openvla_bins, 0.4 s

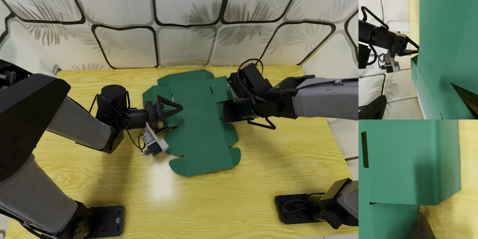R 181 -27 574, -8 4 100, 99 -14 9, 0. L -15 -10 513, 94 -7 33, -26 44 86, 92. Camera 521, 3 -42 -91

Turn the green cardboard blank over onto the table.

128 128 128 128 129 128 0 134 126 125 130 132 132 172
